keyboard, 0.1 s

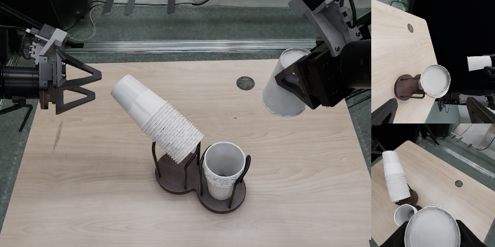R 151 381 353, -48 66 58, 77 1 63, 59. L -191 495 425, 92 32 21, 37 -89 -25, 91. Camera 718, -2 83 56, 100 3 0

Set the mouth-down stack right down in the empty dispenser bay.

R> x1
